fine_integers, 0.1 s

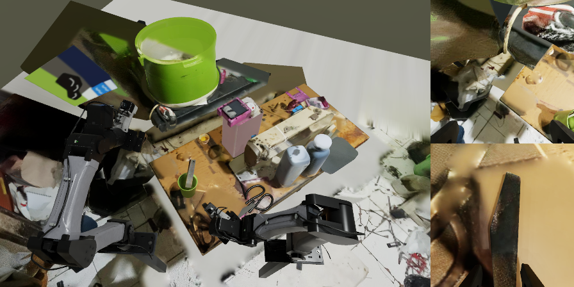R 89 -35 23, 43 37 -82, 77 -63 12, 39. L 294 278 309, 68 -14 -72, -28 -96 -8, 92. Camera -190 -31 993, 55 3 -83, 5 -100 0
8856,-3534,2306,-25657,-12720,-8693,3912,29381,27774,30874,28514,-4573,11624,9178

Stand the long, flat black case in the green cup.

8948,-3817,1607,-25861,-12923,-8577,3924,29360,27758,30855,28514,-4578,11604,9184
